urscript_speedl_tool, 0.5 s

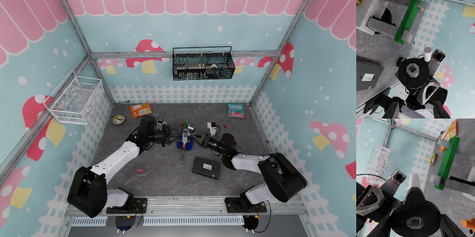R 87 686 432, -88 3 48, 18 94 28, 58. L 2 655 419, 89 36 29, 25 -90 35, 40. Camera 876, 0 78 63, 100 0 0

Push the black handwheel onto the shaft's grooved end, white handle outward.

speedl(in_tool([-0.021, -0.012, 0.024, 0.05, -0.04, 0.01]), a=5) # right
rq_move(131) # right
speedl(in_tool([0.001, 0.000, 0.001, 0.00, 0.01, 0.00]), a=5) # left
rq_move(147) # left
